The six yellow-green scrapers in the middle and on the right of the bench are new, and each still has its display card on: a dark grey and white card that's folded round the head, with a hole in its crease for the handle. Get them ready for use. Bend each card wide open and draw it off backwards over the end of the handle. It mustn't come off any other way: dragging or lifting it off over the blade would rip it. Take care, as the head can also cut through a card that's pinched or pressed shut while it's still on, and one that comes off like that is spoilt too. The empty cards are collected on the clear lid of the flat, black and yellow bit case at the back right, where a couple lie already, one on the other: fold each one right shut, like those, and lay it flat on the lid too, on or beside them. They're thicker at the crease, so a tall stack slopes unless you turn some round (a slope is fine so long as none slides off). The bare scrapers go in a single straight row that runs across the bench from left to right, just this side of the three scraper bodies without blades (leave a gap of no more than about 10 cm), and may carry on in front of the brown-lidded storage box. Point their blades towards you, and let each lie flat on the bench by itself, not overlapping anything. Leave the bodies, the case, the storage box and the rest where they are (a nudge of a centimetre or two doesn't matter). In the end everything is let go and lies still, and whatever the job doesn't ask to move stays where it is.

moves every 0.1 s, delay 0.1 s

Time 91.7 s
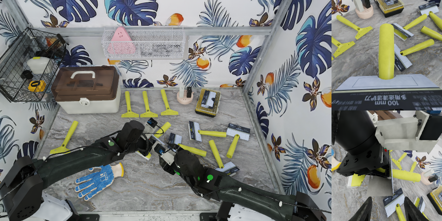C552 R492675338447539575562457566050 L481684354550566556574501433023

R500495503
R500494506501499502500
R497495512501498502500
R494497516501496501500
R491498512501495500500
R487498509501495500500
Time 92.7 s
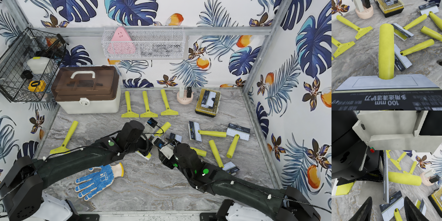C552 R491677345448540575562458566050 L481684354550566556574501433023

R490495508502497501500
R489495508502497501500
R490495507502497501500
R492495504502497501500
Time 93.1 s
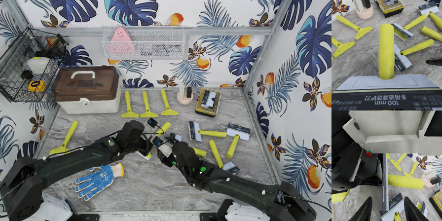C552 R490678347447540575562458566050 L481684354550566556574501433023

R493493502502497501500
R494493501502497501500
R494494501502497500500
R495495501502497500500
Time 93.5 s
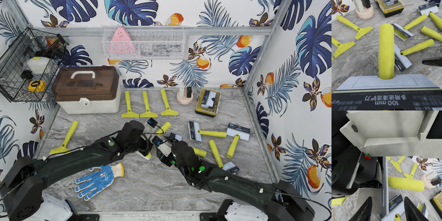C552 R489678347447539575563458566050 L481684354550566556574501433023

R495495501
R495496501
R495496500
R495496500
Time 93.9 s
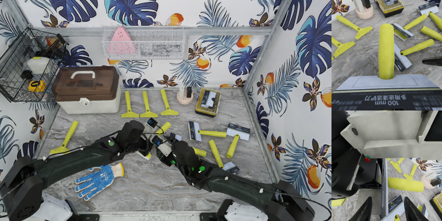C552 R489677348446538575562458566050 L481684354550566556574501433023

R495497500
R495497500
R495497500
R496497500
R495497500
R496497500
R496497501
R496497501
R496497501
R497497501
R497496501
R497497501
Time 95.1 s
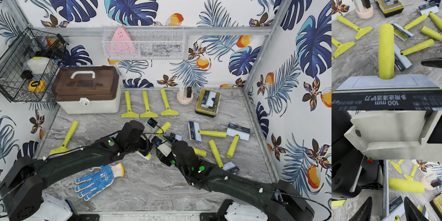C552 R488677348446538575562457566050 L481684354550566556574501433023

R498497500
R498498500
R498498500
R498498500
R498498500500499500460
R498498500500499500460
